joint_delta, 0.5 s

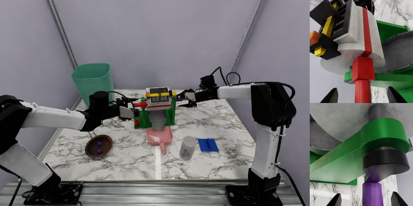R joints 16 115 81 -12 -48 -82, 451 -148 136, 26 84 -48, 78 10 61, 60. L joints -34 89 41 35 20 72, 341 96 188, 57 -79 -21, -40 -5 -91, 60. Camera -176 7 636, 77 -1 -64, 0 -100 1

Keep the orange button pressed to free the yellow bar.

R470307409369490473501 L509313513258517459469
